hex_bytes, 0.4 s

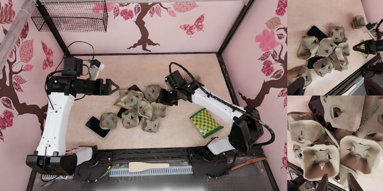R 92 770 396, -50 85 15, 86 51 -2, 29. L -156 616 383, 59 71 38, 81 -51 -29, 92. Camera 917, 0 87 49, 100 0 0

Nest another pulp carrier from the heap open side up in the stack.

77577884D86A78883CB3D800800800800800800016
